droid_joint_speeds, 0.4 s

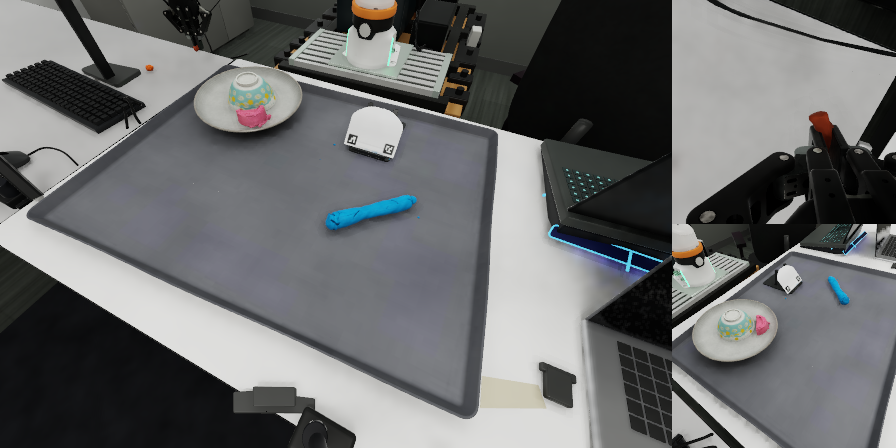R joints -39 16 -20 -133 20 148 -95, 267 -449 46, 6 3 -100, -32 95 1, 10. Camera 900 302 416, -51 -23 -83, -43 90 2

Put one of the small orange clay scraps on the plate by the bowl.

[0.00, -0.01, -0.01, 0.00, 0.00, 0.00, 0.00, 1.00]
